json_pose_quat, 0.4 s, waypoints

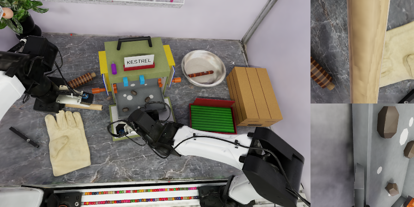R 290 -18 63, 70 12 -71, 70 12 71, 6. L 293 258 171, 16 -2 -99, -98 13 -16, 19. Camera 12 22 734, 44 -10 -89, -5 -99 9
{"right": {"position": [0.290, -0.018, 0.063], "rotation": [0.247, 0.596, 0.706, 0.293], "gripper": 0.006}, "left": {"position": [0.293, 0.258, 0.171], "rotation": [0.055, -0.659, 0.748, -0.061], "gripper": 0.019}}

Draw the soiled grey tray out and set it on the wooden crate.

{"right": {"position": [0.237, -0.032, 0.064], "rotation": [0.250, 0.604, 0.702, 0.283], "gripper": 0.000}, "left": {"rotation": [0.054, -0.661, 0.746, -0.058], "gripper": 0.005}}
